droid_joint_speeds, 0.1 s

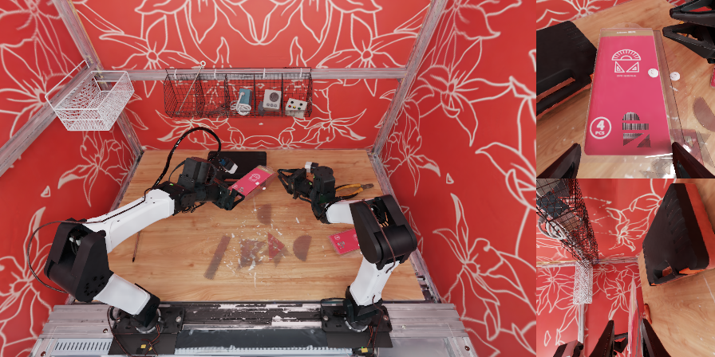R joints 16 98 45 44 -31 86, 421 -99 182, 68 72 -13, -9 -9 -99, 25. L joints -28 85 61 -18 15 3, 344 68 176, 51 -57 -64, -66 -74 13, 80. Camera -197 -51 848, 67 0 -74, -1 -100 0

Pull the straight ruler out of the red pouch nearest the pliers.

[0.00, 0.00, -0.01, 0.01, -0.01, -0.01, 0.80, 0.00, 0.00, 0.00, 0.00, 0.01, 0.00, 0.58]
